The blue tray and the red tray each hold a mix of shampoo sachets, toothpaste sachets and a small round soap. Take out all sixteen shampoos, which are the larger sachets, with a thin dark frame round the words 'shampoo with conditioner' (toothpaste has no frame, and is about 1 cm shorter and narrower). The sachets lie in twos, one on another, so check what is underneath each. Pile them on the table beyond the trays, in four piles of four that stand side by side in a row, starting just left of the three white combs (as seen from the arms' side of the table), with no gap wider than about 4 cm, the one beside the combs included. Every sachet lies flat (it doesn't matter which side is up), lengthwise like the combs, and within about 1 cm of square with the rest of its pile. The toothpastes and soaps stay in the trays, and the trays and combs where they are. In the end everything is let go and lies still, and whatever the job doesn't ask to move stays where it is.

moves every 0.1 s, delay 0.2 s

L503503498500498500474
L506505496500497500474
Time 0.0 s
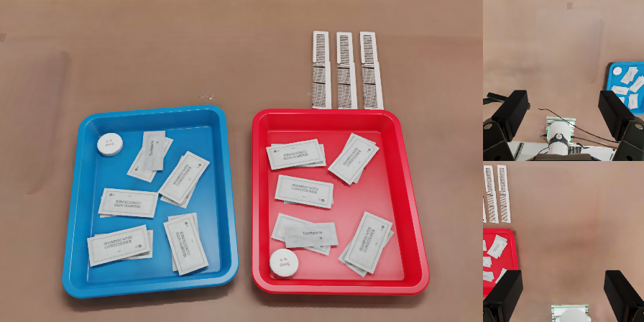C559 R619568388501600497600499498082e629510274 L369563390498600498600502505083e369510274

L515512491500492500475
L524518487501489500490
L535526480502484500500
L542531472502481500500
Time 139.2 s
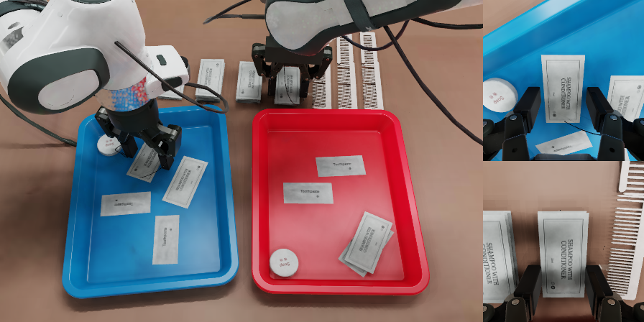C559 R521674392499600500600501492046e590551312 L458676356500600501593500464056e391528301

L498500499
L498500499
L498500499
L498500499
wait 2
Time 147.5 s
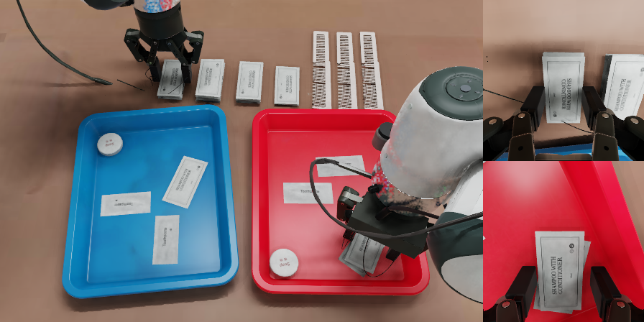C559 R549675315500600500588500453057e607514275 L466674401501600500600499492046e398551318

hold
hold
hold
hold
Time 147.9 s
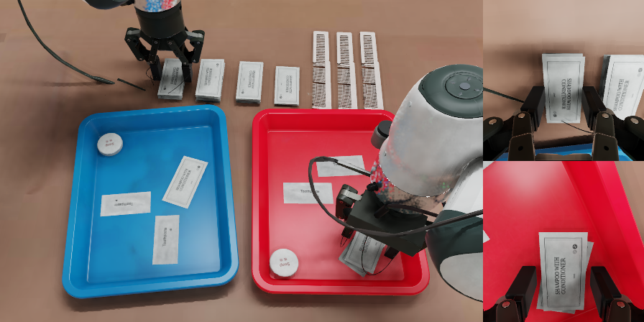C559 R549674316499600500588501453057e607514275 L466673401501600500600499491046e398551317

hold
R501500499500500499480 L499500499500500500514
R501500499500500499480 L499499499500500500511
R501500499499500499480 L499499499500500500511
R501500499499500499490
R501500500499500500491
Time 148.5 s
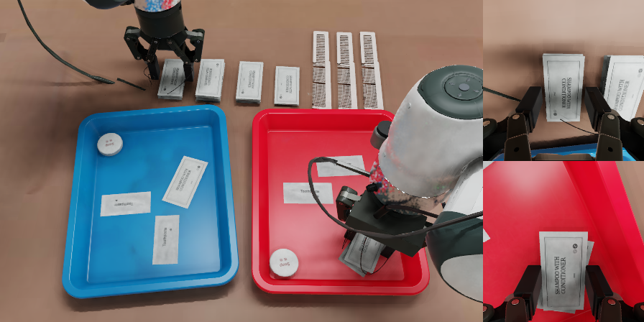C559 R549674316499600500588501453046e607514275 L466673401501600500600499491053e398551317

R501500500500500500491
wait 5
L499501498
R501495500 L499495498
R501490500 L499490498
R500480503 L500481495
R498470506500499500490 L500473491499501500500
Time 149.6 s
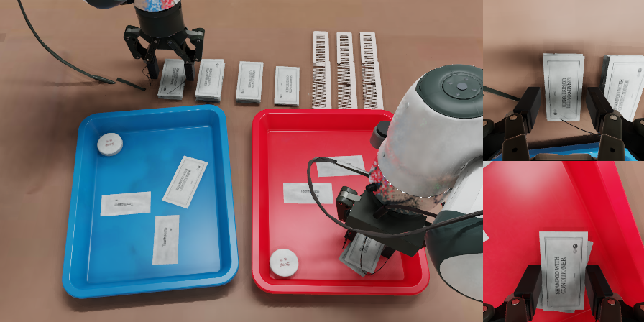C559 R549674316500600500588500453046e607514275 L466673401501600501600499491056e398551317

R493464519500497501490 L504474474499504500500
R489463530500495501490 L508476457499506500500
R484472546500492501490 L512485436498509500500
R481483559499491501490 L514492422499511499500
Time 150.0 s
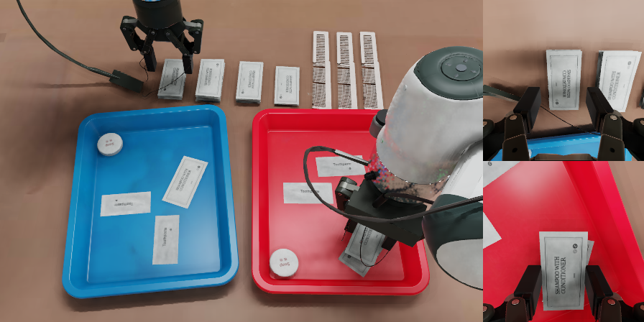C559 R548669318501600500589499454046e609513273 L466667399500600502599500490056e397546314

R476493573499489501490 L515497415500512499500
R472502582498487500490 L514499411500513499500
R467509590498486500490 L512503416500512499500
R463513594498485499490 L511505424501511499500
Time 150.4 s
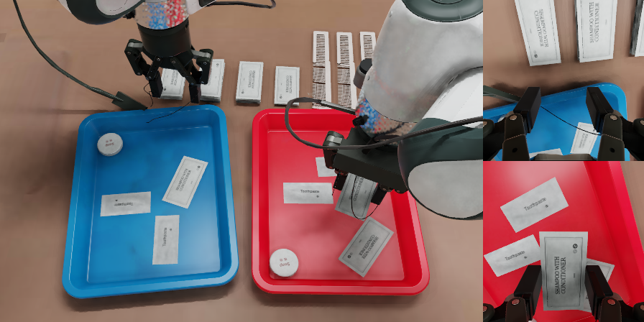C559 R543660335500600502592501461046e609514276 L471664378499600500598500479056e396536307

R462514596498485499490 L508507442501508499500
R462513597498485499490 L506508458501506499500
R463511593499485500490 L505505478501503498500
R465510590499486500490 L504501492
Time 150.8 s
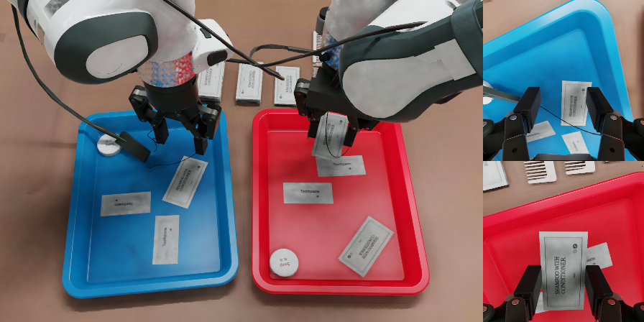C559 R535661360500600500596500473046e602523290 L474667355499600499595501467056e397529299

R469512579499487500490 L505499500
R472514570499489500490 L505497502
R477516555500491500490 L505497502
R482517542500493500490 L505497502
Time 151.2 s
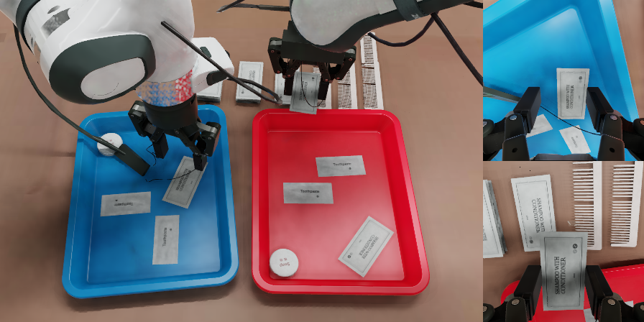C559 R527662382500600500599500484046e596536303 L474668351499600499594501465056e397528297

R488513527500495500490 L504497502
R493507517500496500490 L502498501
R496502511500497500490
R498499507500497500490
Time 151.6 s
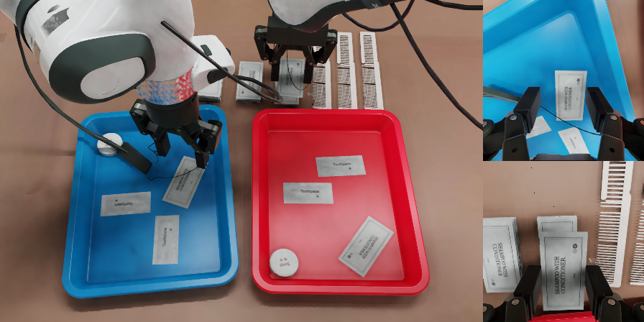C559 R522667395500600499599500490046e591548311 L475668351500600500594500466056e397528297

R499499505500497500490
R499500505500497500490
R499501504
R499502503
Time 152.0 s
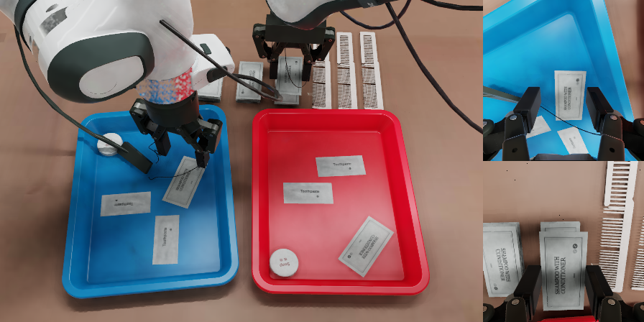C559 R521667396501600500600499491046e591550311 L475667351501600500594499466056e396527297

R499502502
R499502501
hold
hold
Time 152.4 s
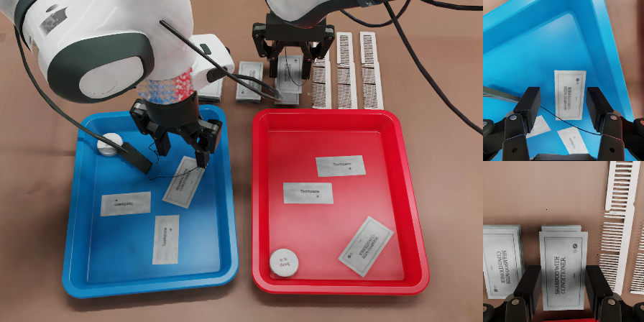C559 R521667397501600500600499493046e590551312 L475667351501600500594499466056e396527297

hold
R500498499
hold
hold
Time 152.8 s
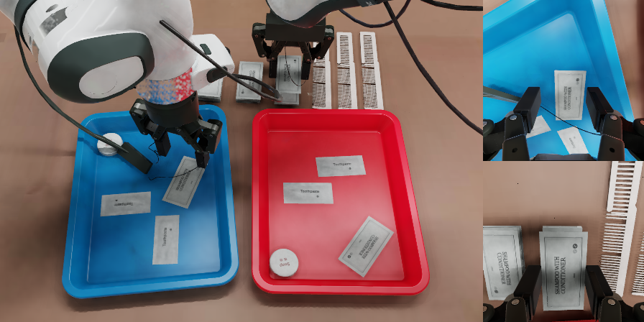C559 R521667397500600499600500493046e591551312 L475667351501600500594499466056e396527297

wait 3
R501501499 L501502496
R501503499 L500504492
R501507499 L500509487
R501510499 L500512483
R501513499 L500514482
R500515500 L501515483
R500514501 L502514487
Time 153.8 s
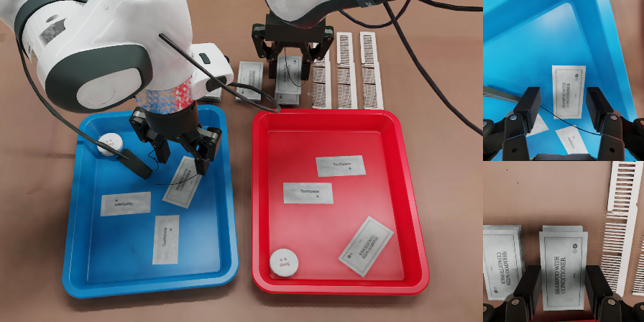C559 R521667397500600499600500493046e591551312 L475669349501600500594499466056e396527297

R499513502 L502513491
R498510503 L502512496
R497508504 L502511499
R497507505 L502511501
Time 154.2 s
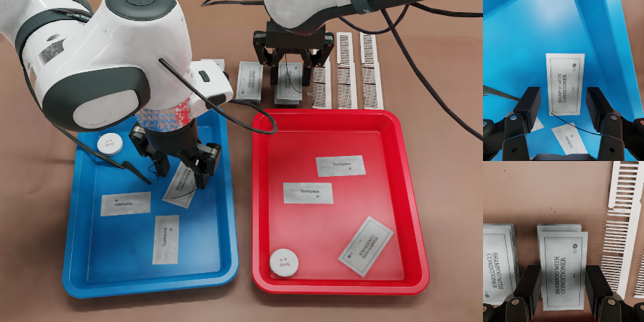C559 R522671396501600498600498493046e590553313 L474672344501600500594499466056e397527297

R497506505 L503511501
R497506505 L503511502
R497505505 L503510502
R497505505 L503510502
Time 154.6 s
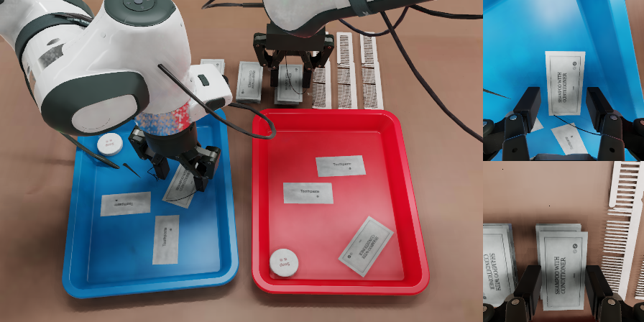C559 R522672396502600498600498493046e590553313 L474673343501600500594499466056e397528297

R497505505 L503509502
R498505504 L503509502
R499503503 L503507502
R500502502 L504505502
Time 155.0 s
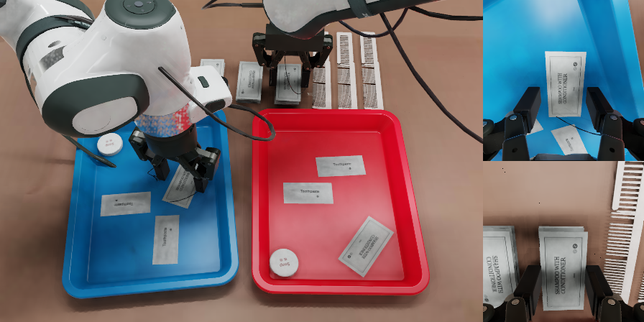C559 R521672396501600499600499493046e590553313 L474674343501600500594499466056e398528297

L504502503
L503500503
L501499503
hold
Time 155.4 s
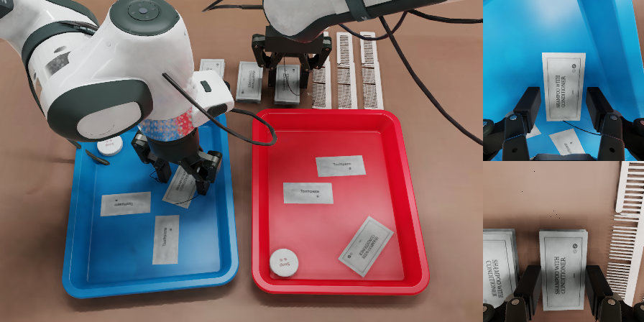C559 R521673397500600499600500493046e590554314 L475676343501600500594499466056e399529298

hold
hold
L498500499
L498500499
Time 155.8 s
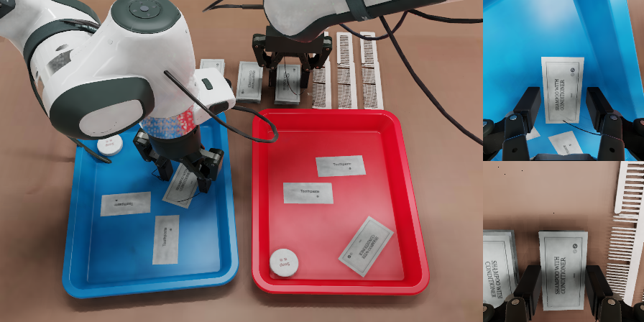C559 R521673397500600499600500493046e590554314 L475676344501600500594499466056e399529298

L498500499
L499500498
L499500499
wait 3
R500499499500500500514 L500499499500501500481
R500499499500500500510 L500499499500501500481
R500499499500500500510 L500499499500501500481
L498500499500500501491
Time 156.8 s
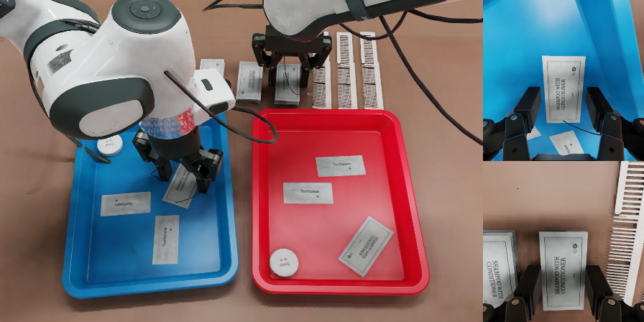C559 R521673397500600500600500493049e590554314 L475676344501600500594499466051e399529298

L499500499500500500491
L499500499500500500491
hold
hold
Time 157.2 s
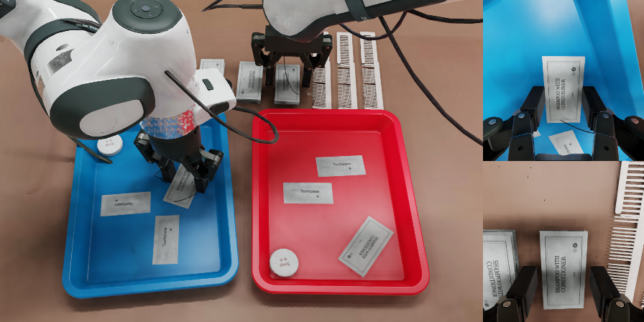C559 R521673397500600500600500493056e590554313 L475676344501600500594499465046e399529298

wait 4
R501495499 L499495499
R501490499 L499490499
R504482491499502500500 L499479500
R507475483499504500500 L499469501
R514475464499508500500 L498462513500498500490
R521477446498511499500 L496459524500497499490
R527484428498514500500 L494467543499494499490
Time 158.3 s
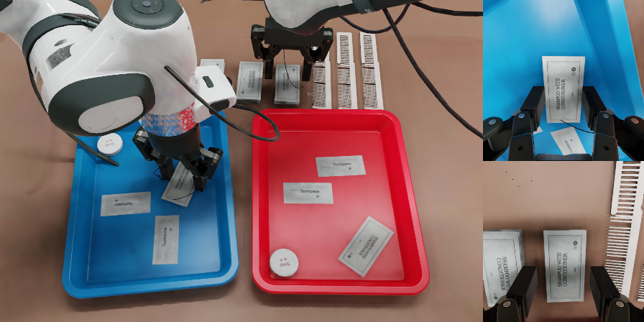C559 R521668397500600501600500491056e591550312 L475673344499600501594501465046e398528297

R531491415499517501500 L493477558498493498490
R536495405499519501500 L493488572498491497490
R541497399499521501500 L494496582497490497490
R543497396499521501500 L496503587497489497490
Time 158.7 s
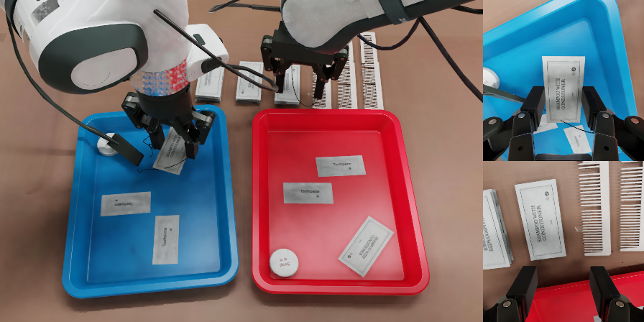C559 R526664381501600501597499478056e595537303 L471663357498600503596503471046e395526296

R543495397499522501500 L499507588496489496490
R541494402500521501500 L503511582496490496490
R538494407500520502500 L505513576497491496490
R533498419501518502500 L508514559497493496490
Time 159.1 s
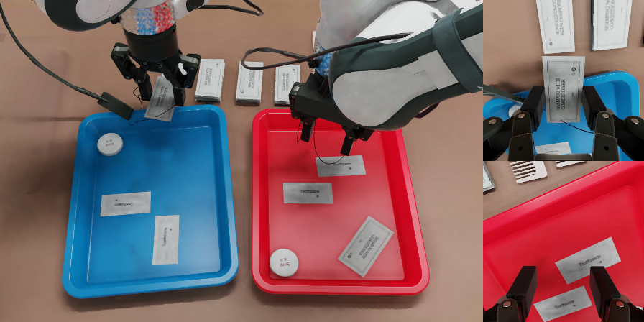C559 R536665353502600499591498458056e601523289 L464662381497600503599504483046e395533305

R529502429501516502500 L510513545497495496490
R522505446500512502500 L512509527497498496490
R515506460500509502500 L512505515498500496490
R507504476500506502500 L511501507498501496490
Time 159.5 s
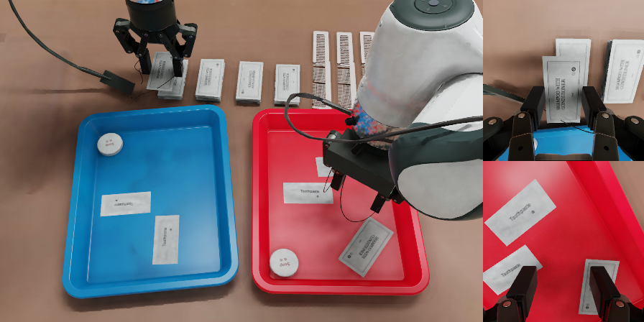C559 R544665332502600500583499444056e607515277 L462665397497600503600504491046e396543313

R502501487500504502500 L510498503498501496490
R498499493 L510497503498501497490
R497497495 L510497502498501497490
R496497495 L508499502498501497490
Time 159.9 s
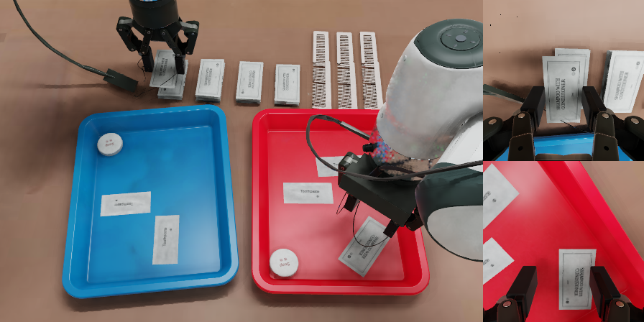C559 R549667323502600500579499438056e610513273 L463667401497600502600503492046e397546315

R496497495 L506501502
R497497495 L503503502
R499498496 L501503501
R501498497
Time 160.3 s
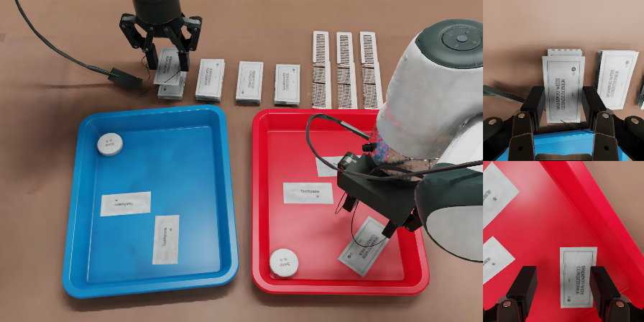C559 R548667323501600500578499437056e610513273 L465666401500600500600500491046e397547315

hold
hold
L499498500
R500501502 L498498500
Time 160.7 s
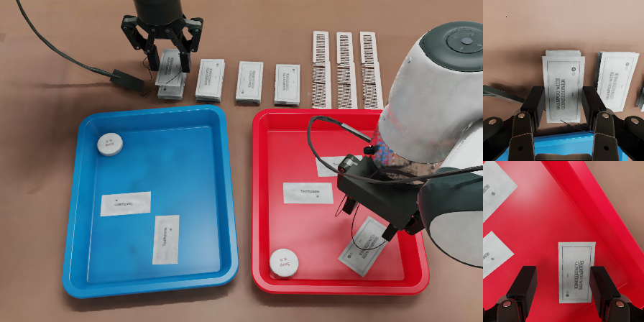C559 R548666321500600500578500437056e610512272 L466667401501600500600499491046e397548316

R500501502 L498499499
L498499499
L499499499
L499499499
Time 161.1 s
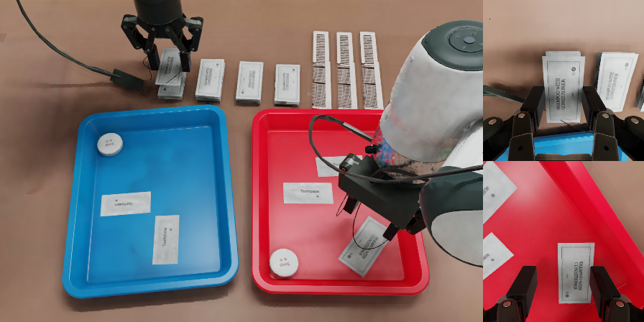C559 R548666321500600500578500437056e610512272 L466667401501600500600499491046e397548316

L499499499
L499499499
R499503497 L499501499
R499505493 L499503499
R499510488 L499506498
R500514483 L499510498
R500517482 L500513498
R500519483 L500515499
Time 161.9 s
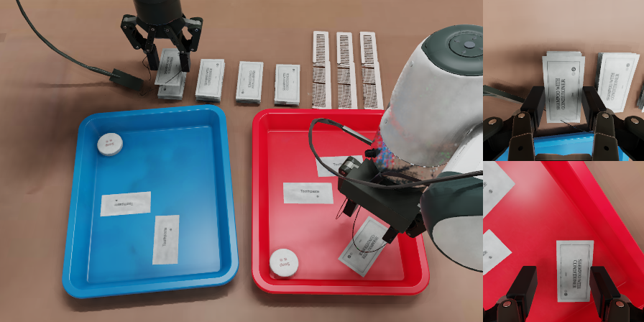C559 R548667320500600500578500437056e610512272 L465667401501600500600499491046e397548316

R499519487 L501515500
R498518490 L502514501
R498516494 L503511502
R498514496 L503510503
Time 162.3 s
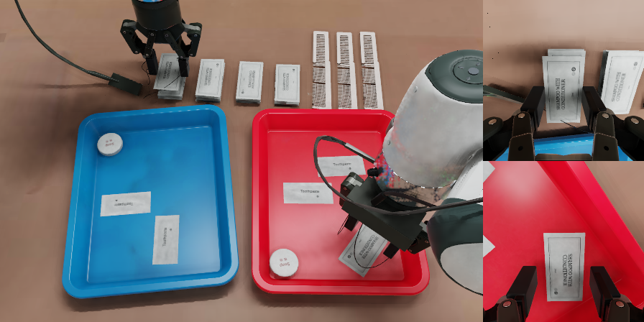C559 R548670315499600500577501437056e609513272 L465669400499600499600500491046e398549316

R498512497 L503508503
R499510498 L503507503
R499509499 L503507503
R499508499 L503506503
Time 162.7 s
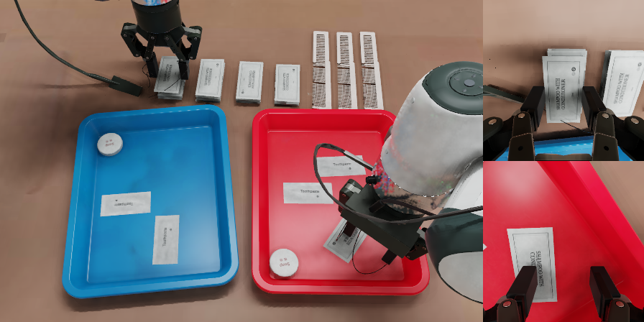C559 R548673314499600499577500436056e608514274 L465671400499600499600500491046e398549316

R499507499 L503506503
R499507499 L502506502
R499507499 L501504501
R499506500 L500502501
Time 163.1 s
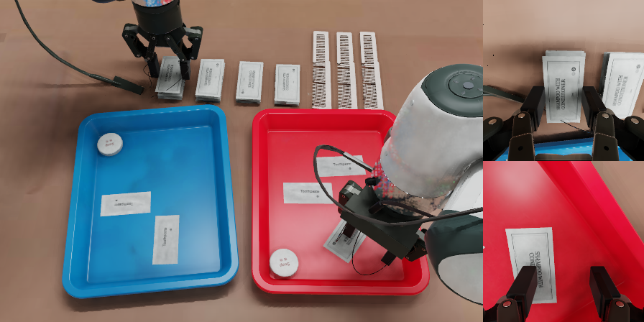C559 R548673314499600499577500436056e607514274 L465672401500600499600500491046e398550317

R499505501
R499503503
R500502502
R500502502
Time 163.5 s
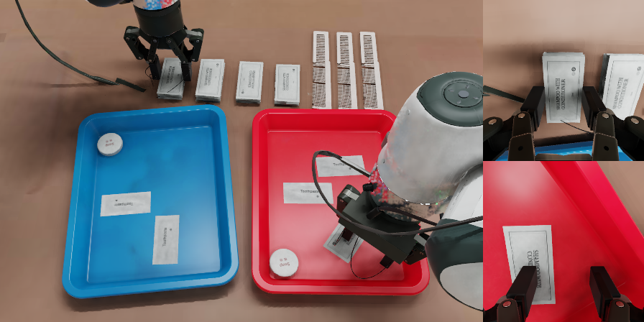C559 R548675314499600500578500437056e606514275 L466673401501600500600499491046e398551317

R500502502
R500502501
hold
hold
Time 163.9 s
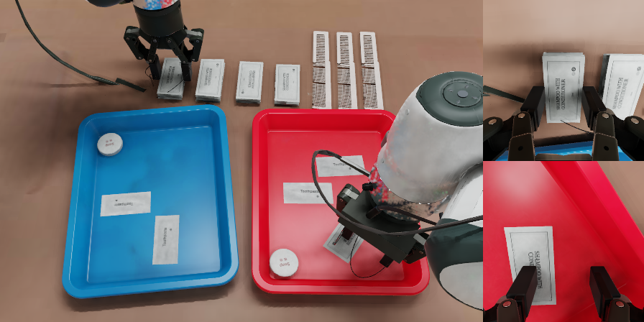C559 R548675314499600500578501437056e606514275 L466673401501600500600499491046e398551317

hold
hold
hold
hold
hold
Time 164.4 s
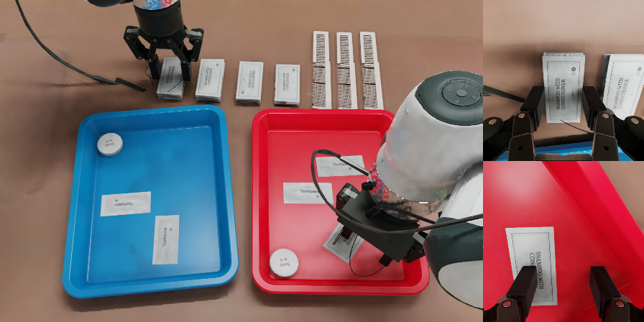C559 R548675314499600500578501437056e606515275 L465673401501600500600499491046e398551317

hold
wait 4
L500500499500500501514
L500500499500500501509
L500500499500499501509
